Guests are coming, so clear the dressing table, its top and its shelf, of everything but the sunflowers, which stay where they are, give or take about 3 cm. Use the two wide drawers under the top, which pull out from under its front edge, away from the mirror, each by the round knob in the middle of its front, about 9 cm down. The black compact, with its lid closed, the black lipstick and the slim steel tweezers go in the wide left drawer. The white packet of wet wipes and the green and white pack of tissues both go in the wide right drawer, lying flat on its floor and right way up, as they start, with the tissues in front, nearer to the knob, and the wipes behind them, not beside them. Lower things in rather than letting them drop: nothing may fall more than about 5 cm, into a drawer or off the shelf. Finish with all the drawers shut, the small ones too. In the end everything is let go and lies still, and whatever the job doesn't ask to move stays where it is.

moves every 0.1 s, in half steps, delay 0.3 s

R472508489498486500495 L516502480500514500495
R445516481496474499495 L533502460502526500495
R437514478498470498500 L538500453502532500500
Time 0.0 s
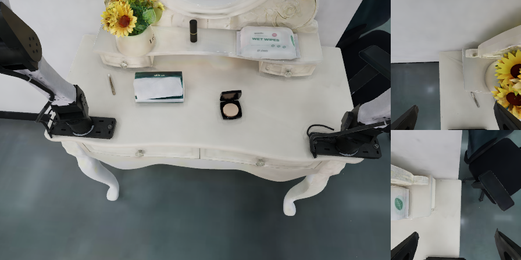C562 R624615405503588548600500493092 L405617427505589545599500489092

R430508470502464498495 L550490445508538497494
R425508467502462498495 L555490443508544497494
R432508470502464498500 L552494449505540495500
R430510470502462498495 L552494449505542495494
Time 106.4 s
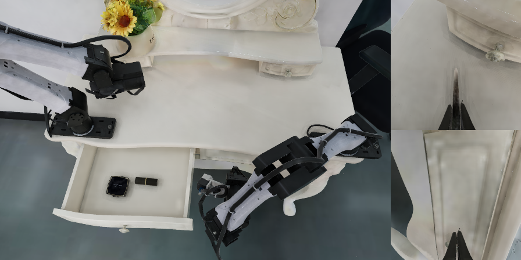C562 R527708324507542590503409542008 L427680390478578559594500534009

R519522490501500496516
R517522490
R515518492
R510512497
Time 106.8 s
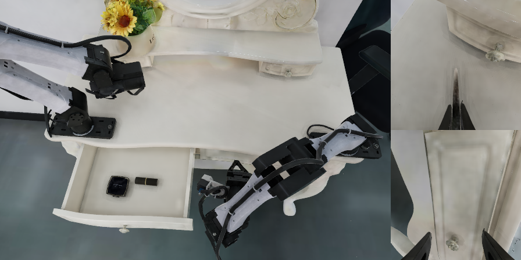C562 R527709324507542590503409542062 L427680390478578559594500534009

R504506500
hold
hold
hold
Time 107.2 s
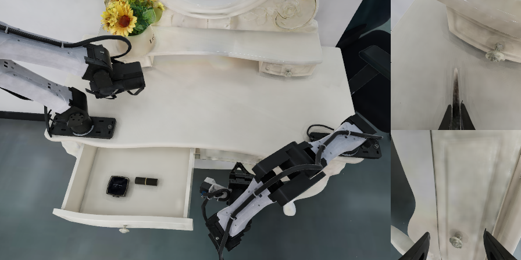C562 R529711323508541591502409541064 L427680390478578559594500534009

hold
L521500477498512502492
L543498456498526502492
L544500452498526500492
L546502448496524499492
L549502443494526501492
L542504448494522501492
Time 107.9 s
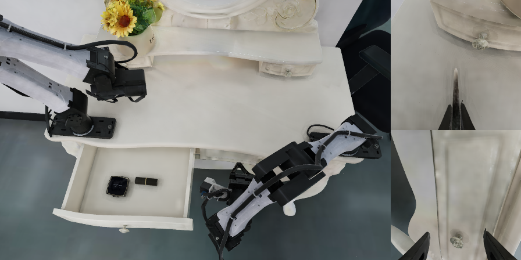C562 R529711323508542591502409541064 L432679386484578561597502523009

L537504445494526503492
L538504437494534503492
L526504452494524503492
L520502453495526505492
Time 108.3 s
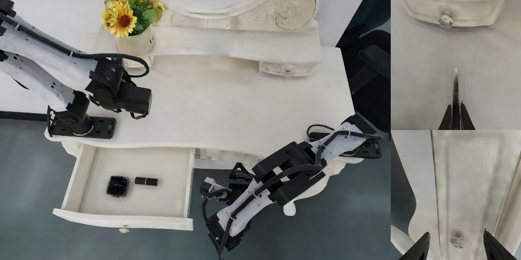C562 R529711323508542591502409542064 L442679378496579562600502505009

L521502445495532505492
L526502434495542505492
L524502433495546507492
L522502433495550507492
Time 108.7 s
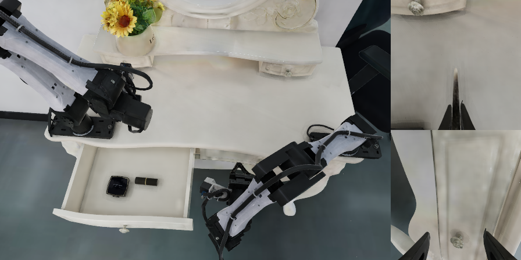C562 R529711323508542591502409542064 L448678369507580559599501486009

L522502433495550507492
L522504433495552507492
L522502431495552507492
L517502429497554506492
